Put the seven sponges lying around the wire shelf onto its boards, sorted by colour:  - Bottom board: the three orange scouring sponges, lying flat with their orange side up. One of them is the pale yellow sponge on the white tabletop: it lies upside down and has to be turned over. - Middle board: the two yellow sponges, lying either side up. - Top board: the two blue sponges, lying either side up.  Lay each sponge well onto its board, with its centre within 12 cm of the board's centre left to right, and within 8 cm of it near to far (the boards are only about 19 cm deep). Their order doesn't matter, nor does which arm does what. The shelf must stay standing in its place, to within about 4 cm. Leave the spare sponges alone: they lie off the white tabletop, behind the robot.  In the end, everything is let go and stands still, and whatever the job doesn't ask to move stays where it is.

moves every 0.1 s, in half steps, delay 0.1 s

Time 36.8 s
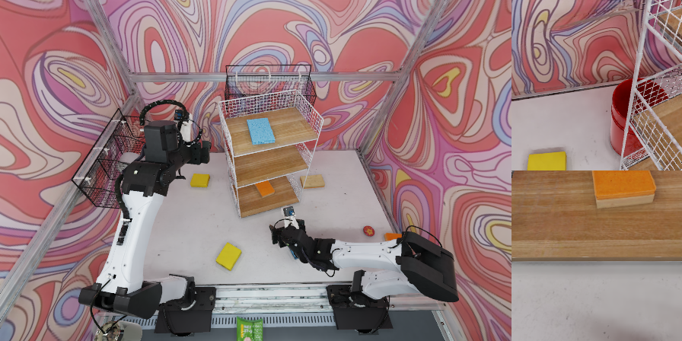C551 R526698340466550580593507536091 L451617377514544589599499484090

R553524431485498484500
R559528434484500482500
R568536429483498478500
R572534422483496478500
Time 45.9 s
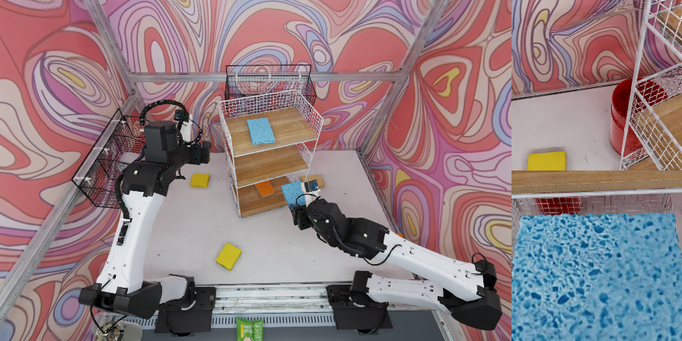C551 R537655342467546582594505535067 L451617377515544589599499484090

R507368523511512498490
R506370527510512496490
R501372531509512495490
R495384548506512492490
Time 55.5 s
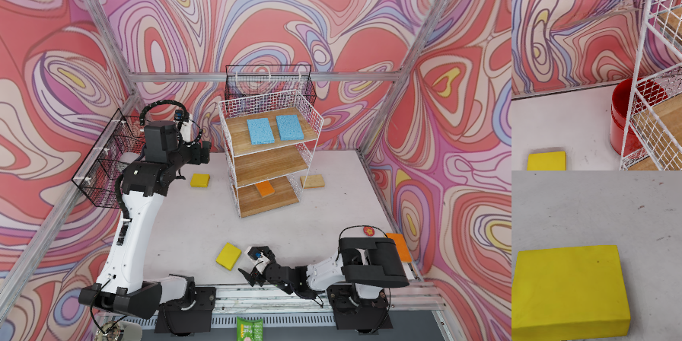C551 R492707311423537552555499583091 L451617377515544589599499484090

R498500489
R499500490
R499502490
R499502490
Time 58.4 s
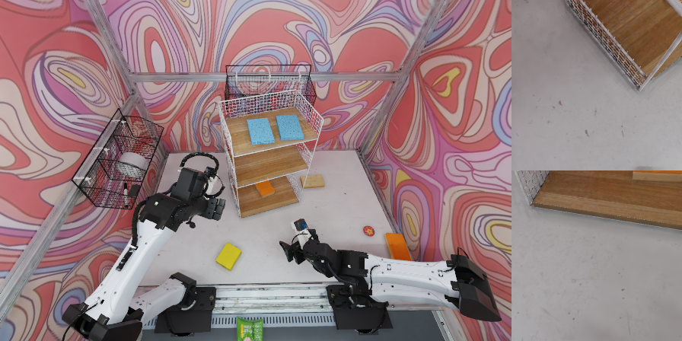C551 R534693327451550571584506554091 L462661345519581555594502466090

R569498508491518490500 L496566445474502513500
R572496505489518488500 L497568443472504514500
R586490509488522489500 L499582431468506515500
R565484506492518494500 L493564444472502514500
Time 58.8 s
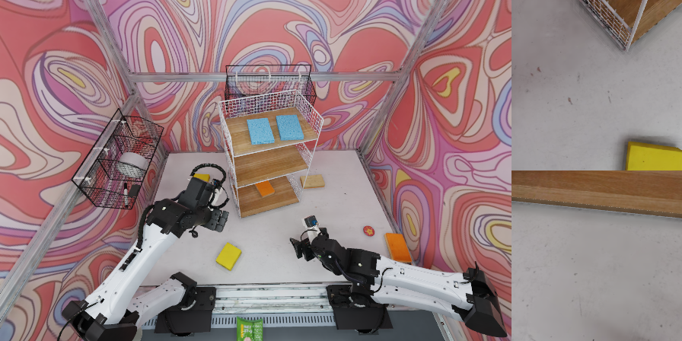C551 R545693329460554574589504546091 L464670338518587546592501462090

R565486501490518492500 L493562444472502514500
R571492498491518490500 L493566442472502514500
R586488500489522491500 L497582428467506517500
R588484496490522492500 L496586423465508518500
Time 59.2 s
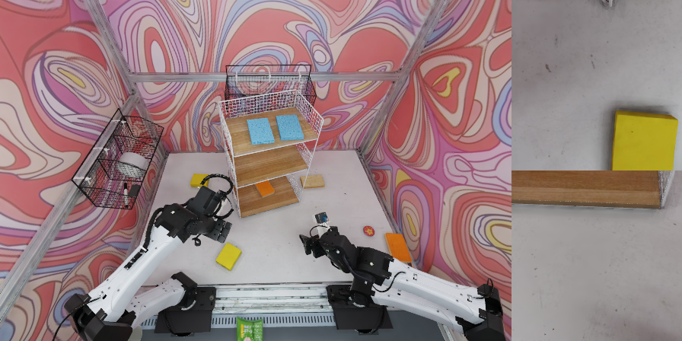C551 R554691330468557576593503537091 L465680331516592535591500458090

R580484490490520492500 L497580428467506517500
R569490487491514490500 L497570433470504514500
R553496487491510490500 L494552446475502511500
R545494487493508493500 L495544453478502512500
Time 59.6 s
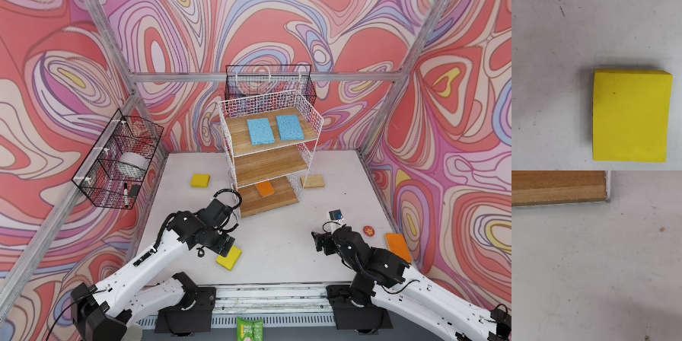C551 R565689331477559577596503526091 L467691322513596523589499454090

R537490488495508494500 L494540457478502512500
R536486489496508496500 L494540457479502513500
R532486490497508497500 L492538461481502512500
R529486490497506497500 L492532464482502510500
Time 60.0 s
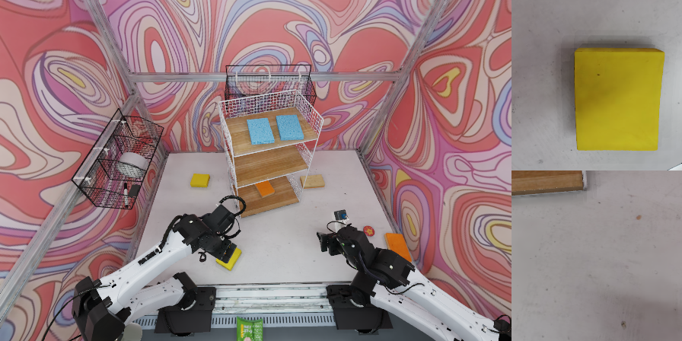C551 R569689330481562576597501523091 L468695318511598518588498452090

R522488491 L487526471485500511500
R523486493499506499500 L487524471485502511500
R522486491 L486524470484502512500
R525486491499506499500 L486528467482502513500
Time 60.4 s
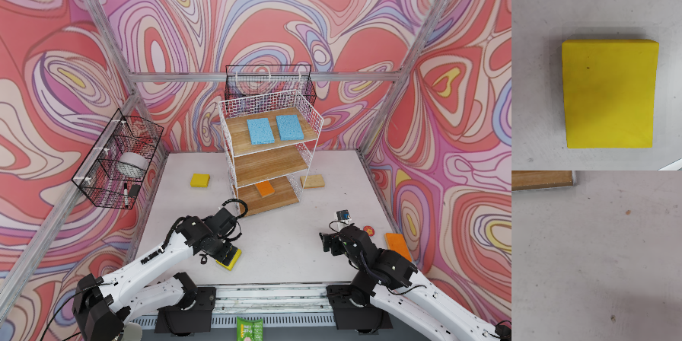C551 R571689329483563576598501521091 L469698317511598515587498452090

R525486491499506499500 L485528465482502513500
R520486493 L485524468485502513500
R517488492 L484518474487502512500
R513488494 L484516476488500511500
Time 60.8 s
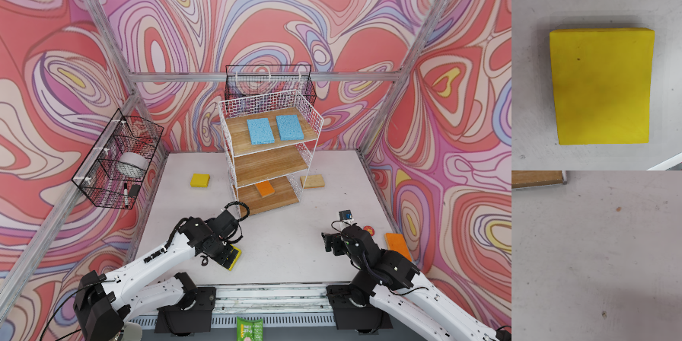C551 R573689329485563576598500519091 L469699315510599513587497450090

R512486495 L483514478488500511500
R510486493 L481514479488500511500
R510488493 L481514479489500512500
R509490495 L481512479489500512500
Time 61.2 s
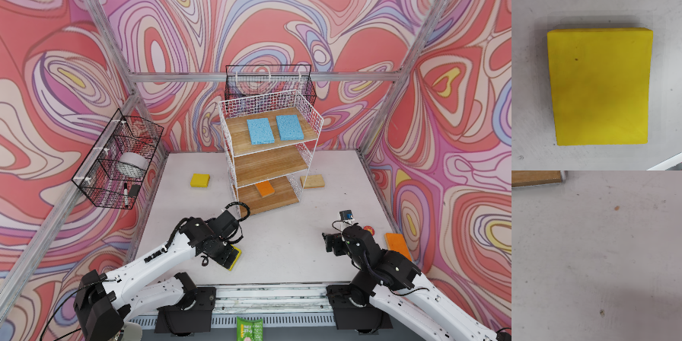C551 R574688329485563576598500519091 L469700314510599512587497451090

R507496496 L484508482491500508500
R506498497 L489504488494500505500
R503498500 L493502493
L497500497
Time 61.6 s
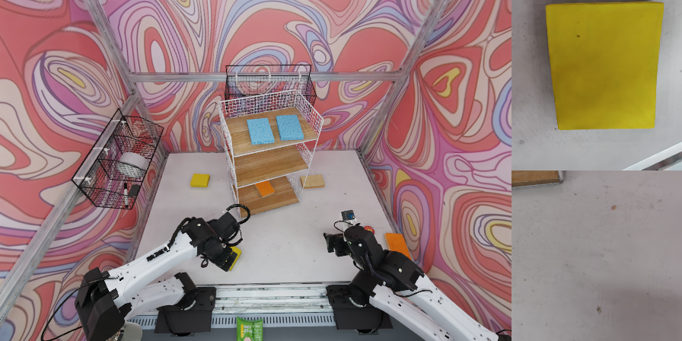C551 R575687328486564576598500519091 L467701312506600508587499450090

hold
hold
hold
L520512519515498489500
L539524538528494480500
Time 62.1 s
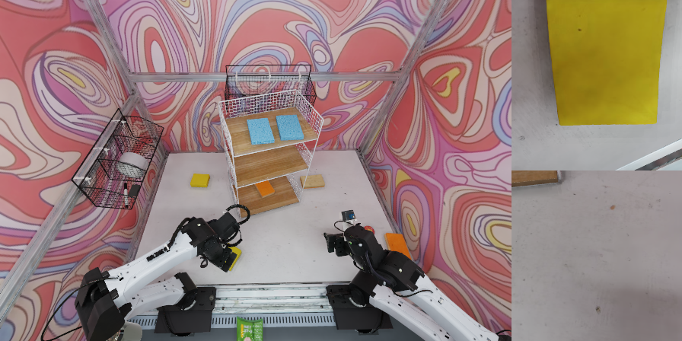C551 R575687328486564576598500519091 L467702312505600507587499451090

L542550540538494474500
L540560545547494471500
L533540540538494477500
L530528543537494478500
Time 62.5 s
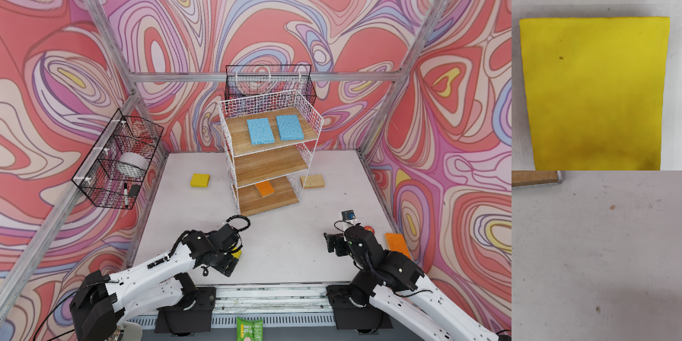C551 R575687328486564576598500519091 L469712312512598517587498451090

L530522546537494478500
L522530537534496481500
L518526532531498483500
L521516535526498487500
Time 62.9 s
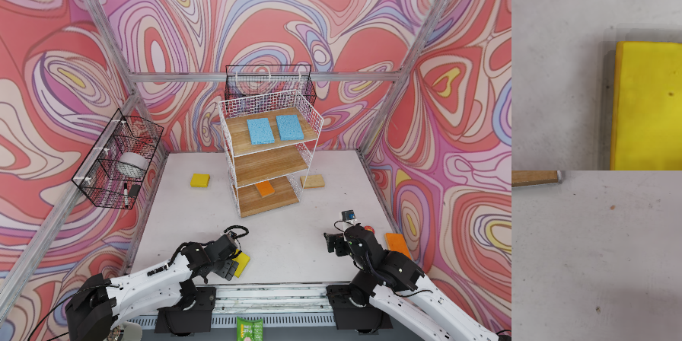C551 R575687328486564576598500519091 L470719314519594528587497451090

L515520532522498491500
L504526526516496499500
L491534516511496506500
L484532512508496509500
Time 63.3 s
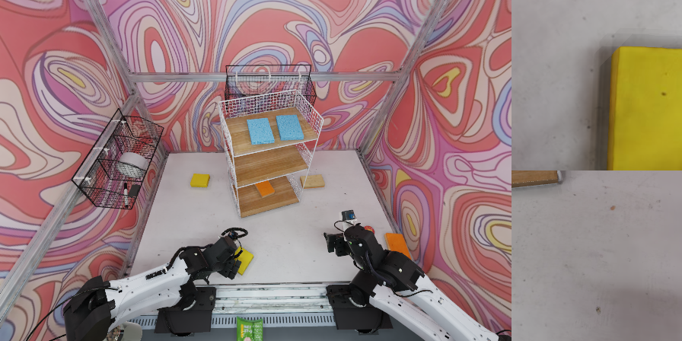C551 R575687328486564576598500519091 L474719317527590535587493450090

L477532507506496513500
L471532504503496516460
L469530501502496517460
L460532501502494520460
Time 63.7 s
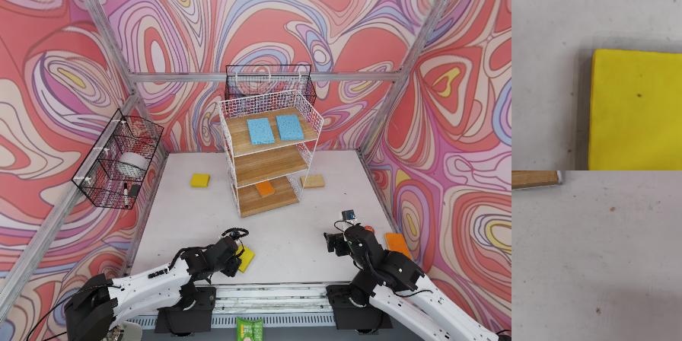C551 R575687328486563576598500518091 L478719318532587537586490449062

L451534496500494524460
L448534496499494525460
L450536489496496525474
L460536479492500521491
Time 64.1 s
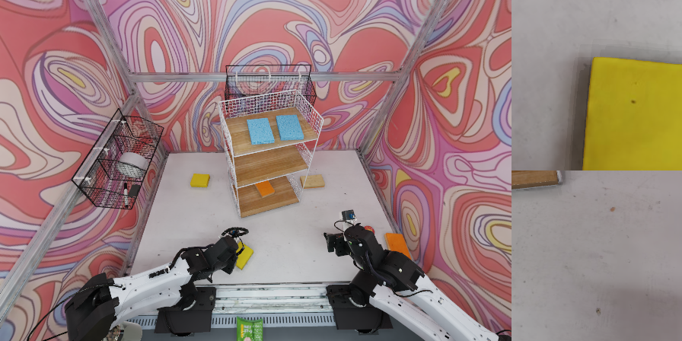C551 R575687328486563576598500518091 L476719321529586543588494453004

L467538473489502518500
L467538473488502516500
L467538473488502516500
L473522476489502515500
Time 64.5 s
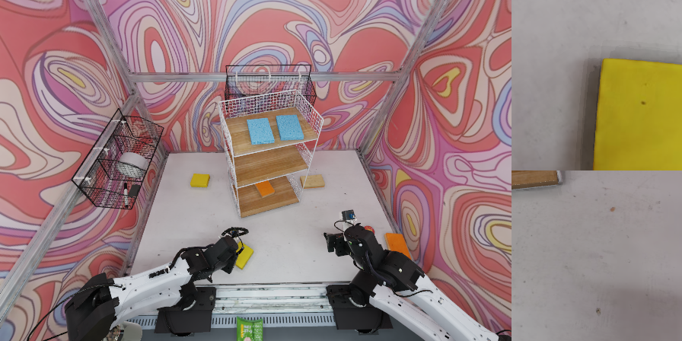C551 R575687328486563576598500518091 L476718322528586543588495453000

L477506480491502511500
L473488476489502512500
L472470472489502512500
L472462472489502512500
L480452478492502510500
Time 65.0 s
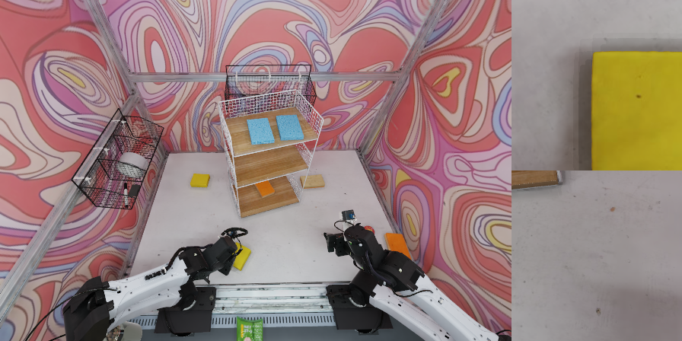C551 R575687328486563576598500518091 L472717319523589539588498453000

L491462490497502505500
L499474496
L503484500
L507484505
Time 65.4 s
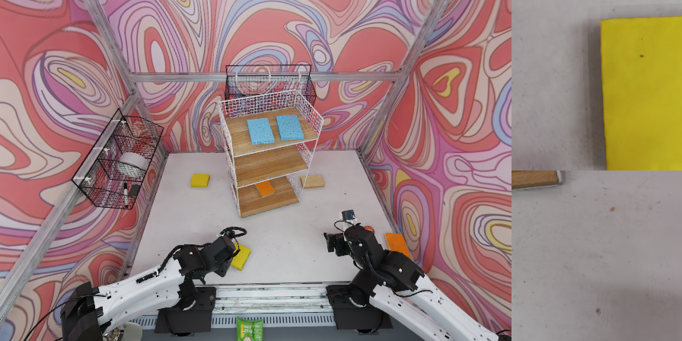C551 R575687328486563576598500518091 L469714316520591536588500452000

L511480509506500495500
L514480512507500493500
L514480512507500493500
L511486509506500495500
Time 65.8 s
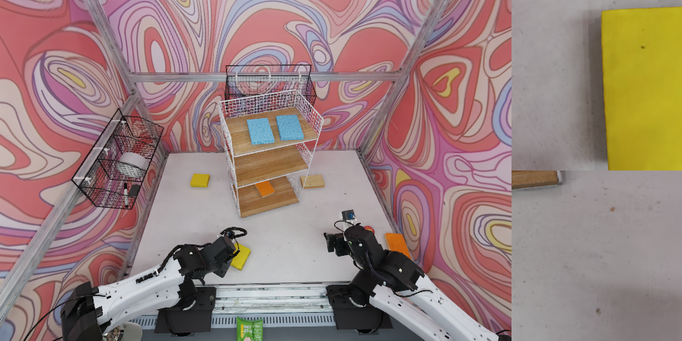C551 R575687328486563576598500518091 L469713315519591536588500452000

L507492507
L504494507
L504496507
L503496506
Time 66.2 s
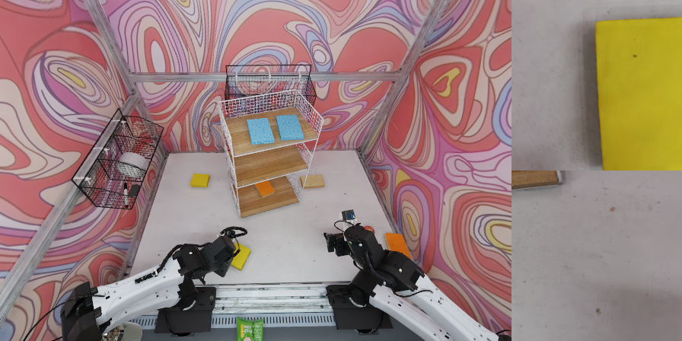C551 R575687328486563576598500518091 L470712316521591536587500452000

L501498504
hold
hold
hold
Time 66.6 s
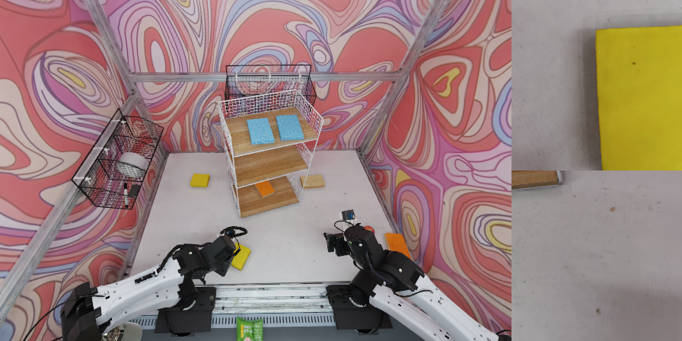C551 R575687328486563576598500518091 L471712316521590537588500452000

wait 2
L504488502507488496540
L508474500515478492540
L515462484519478491540
L513456472520478493540
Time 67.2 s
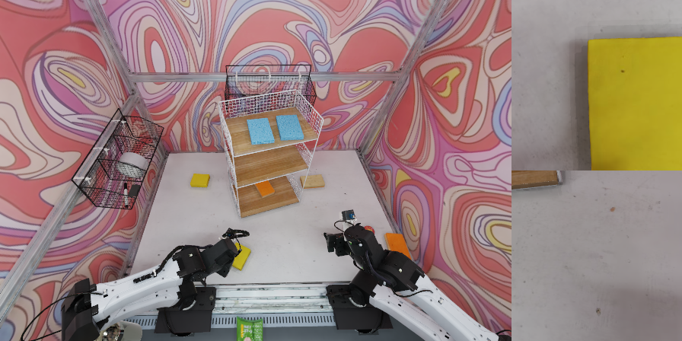C551 R575687328486563576598500518091 L473709316523588542588499453042

L506466462519478494540
L498476462522476494525
L494498463521478497509
L490508468523480496500
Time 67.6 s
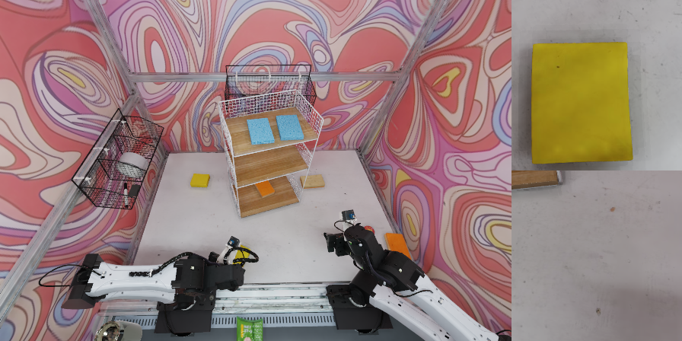C551 R575687328486563576598500518091 L480703307530581550588496453089

L487508485520480495500
L485508492519482494500
L482510498516484497500
L483514496517490501500
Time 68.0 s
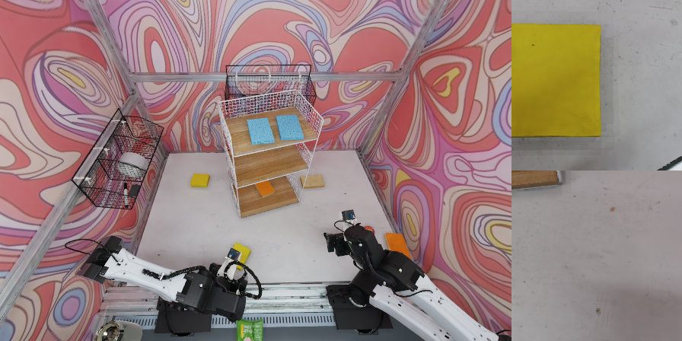C551 R575687328486563576598500518091 L482703301532576556589495456090

L479516500515492502500
L477514507515494505500
L474514507515496508500
L473518508516498509500
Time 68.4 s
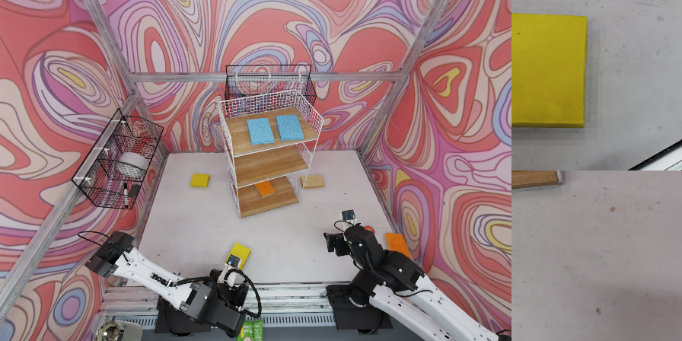C551 R575687328486563576598500518091 L483704298534573559590492457090

L473520506516502512500
L471520510518502514500
L472516514516500512500
L472512517514498512500
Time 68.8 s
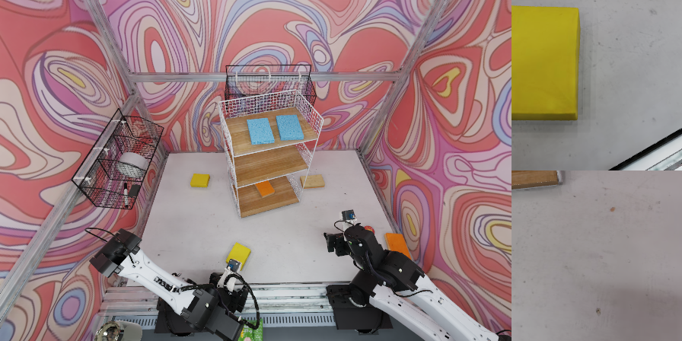C551 R575687328486563576598500518091 L483705296536572560589493455090

L472510520512498511500
L472510520514500512500
L472510520512500513500
L472510520512500513500
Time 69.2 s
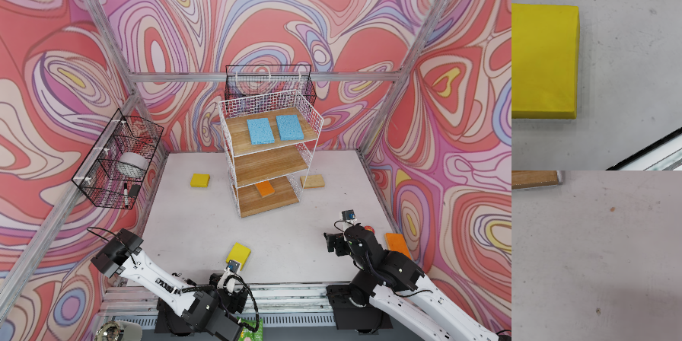C551 R575687328486563576598500518091 L483706296536571561589493456090

L476506519512500513500
L482504513509500510500
L491500508505500506500
L494500505
